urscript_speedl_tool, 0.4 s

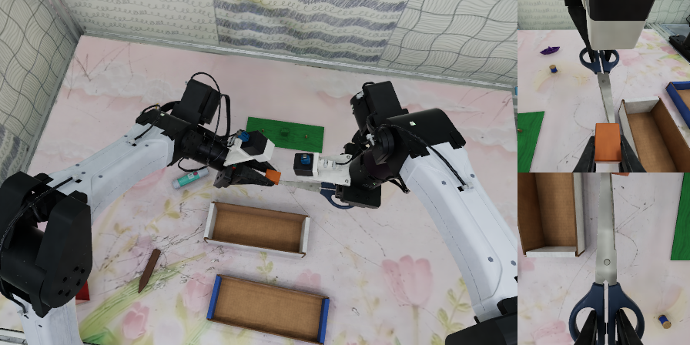R 159 641 210, -20 98 2, 14 1 99, 18. L 23 648 238, 88 39 -26, -27 -5 -96, 21. Camera 767, 1 94 35, 100 -1 0

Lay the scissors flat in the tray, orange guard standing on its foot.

speedl(in_tool([0.000, 0.001, -0.001, -0.01, 0.00, 0.00]), a=5) # right
rq_move(222) # right
speedl(in_tool([0.003, -0.002, -0.002, 0.12, -0.03, 0.24]), a=5) # left
rq_move(212) # left
